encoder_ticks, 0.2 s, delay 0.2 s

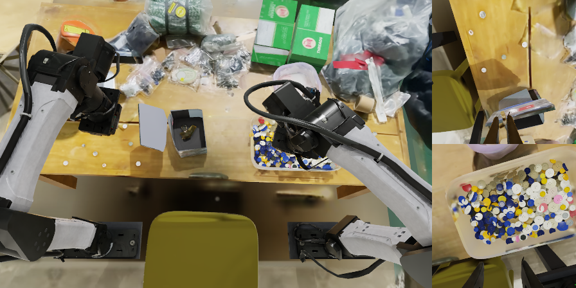R joints 38 80 72 -73 13 54, 230 -176 160, 26 -8 -96, -29 -96 0, 36. L joints -14 89 87 -85 0 -95, 264 244 188, 6 -1 -100, 99 -15 6, 6. Camera -6 6 851, 32 0 -95, 0 -100 0
2483,2963,2862,1221,2199,2666,36,1889,3058,3036,1076,2049,969,6

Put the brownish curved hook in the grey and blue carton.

2483,2963,2862,1221,2199,2666,36,1659,3224,3176,1117,1977,1218,0
